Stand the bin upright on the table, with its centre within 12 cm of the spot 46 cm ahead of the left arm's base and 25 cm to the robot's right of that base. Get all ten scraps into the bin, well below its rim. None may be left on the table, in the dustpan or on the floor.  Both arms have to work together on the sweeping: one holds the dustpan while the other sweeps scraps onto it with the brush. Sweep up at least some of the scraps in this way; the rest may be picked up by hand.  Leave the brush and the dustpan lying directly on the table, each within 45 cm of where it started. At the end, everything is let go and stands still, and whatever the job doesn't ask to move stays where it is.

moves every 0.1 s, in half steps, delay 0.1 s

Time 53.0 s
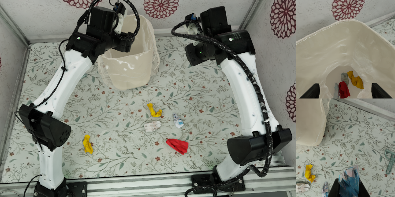C564 R535645370479581554590495543018 L478654394532564570591499459071

R337400532531492530490 L454392422510490500500
R335404521530490532490 L429364372504482499500
R341426534530488532490 L415374341497472493500
R345442556532488533490 L411406330488466489500
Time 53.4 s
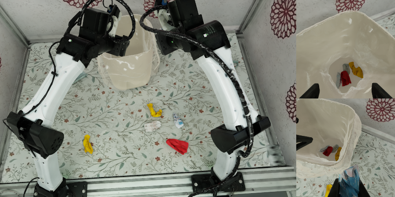C564 R508633373464570562586499551018 L472647383528567569593499463071

R361488587530490526490 L421490338472462488500
R371522608529490520490 L434554359460458488500
R394552598520492514490 L441598373451456489500
R409556582516494511490 L446606380452454487500
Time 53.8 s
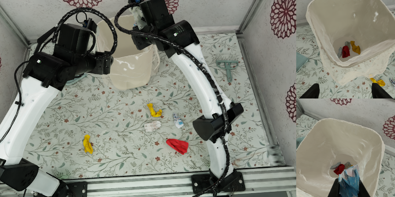C564 R488639384456564563582501557018 L460646357520576562598490480071

R431536550515496509490 L446594378458452488500
R445520530513496509490 L446582378464452487500
R460496517513498509540 L446576378465452489500
R470482517514498511540 L446580378467452492500
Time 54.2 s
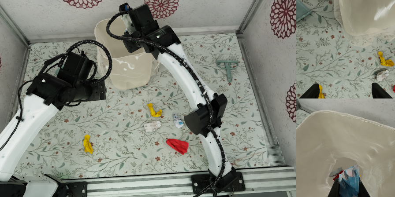C564 R481652391455565562581501558023 L452666337511590541599485506071

R477478516512500511540 L447584376467452494500
R479478512511500508516 L447586372466452496500
R491450494513500509510 L453594387466450497500
R503428476513500509500 L458604402464450499500
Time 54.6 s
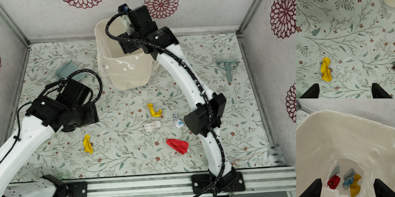C564 R480653392455564562581501558070 L443683317504597524594489531071

R531408435509498504500 L474610436464454499500
R559382395508496500500 L487606463468458496500
R580382363505494495500 L498580489481466494500
R583396353502490490500 L502560500487474493500
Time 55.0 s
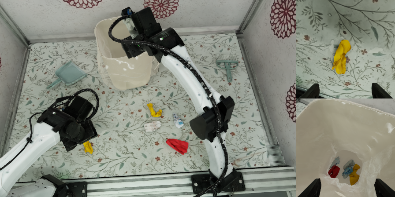C564 R486649383457569559581500558071 L438701304499600504586499552071

R575462354493486482518 L505528505497484495500
R561524363484484477518 L503510507499490496500
R552574369477482473509 L500500502498494498500
R547582375477482473500 L496500497
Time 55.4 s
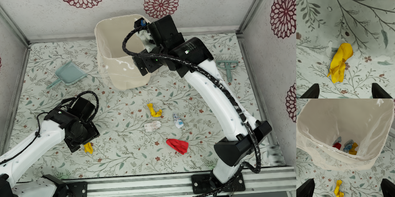C564 R500645360461576552578496563089 L439707305501600501581499558071

R550576379478482475500 L495500495
R551566382481482480500 L495498495
R555566384483482480500 L493498495
R557570385483482482500 L493498493
